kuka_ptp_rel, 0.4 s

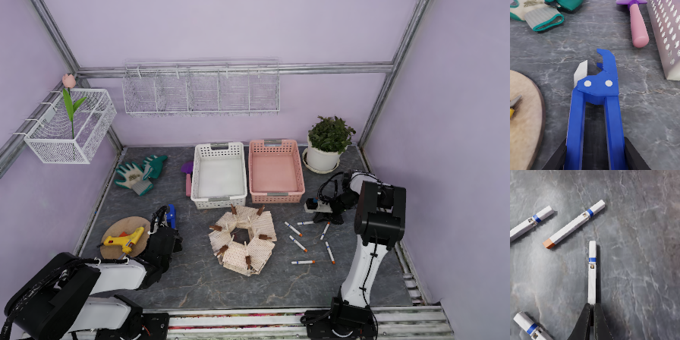R joints -13 118 78 -63 -33 -112, 332 -288 14, -6 57 -82, 100 8 -2, 6. L joints -27 78 11 28 -32 -23, 290 252 28, 82 16 -55, 19 -98 0, 46. Camera -136 -53 874, 64 -1 -77, -2 -100 0

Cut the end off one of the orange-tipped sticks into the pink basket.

R: PTP_REL {A1 2.36, A2 -3.58, A3 2.99, A4 -2.41, A5 -0.47, A6 17.45}
R: GRIP(0.0)
L: PTP_REL {A1 -0.47, A2 -9.81, A3 6.91, A4 -13.17, A5 1.42, A6 12.39}
L: GRIP(44.2)
